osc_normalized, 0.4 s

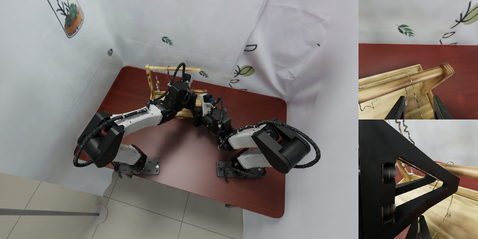R 254 -11 113, 72 67 -21, 59 -74 -33, 2. L 304 -11 141, 70 -47 -54, -40 -88 25, 34. Camera -198 25 862, 46 2 -89, 3 -100 -1

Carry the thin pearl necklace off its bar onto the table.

[-0.003, 0.005, -0.002, -0.003, 0.004, 0.001, 1.00, -0.005, -0.004, -0.003, -0.001, -0.008, 0.002, 1.00]
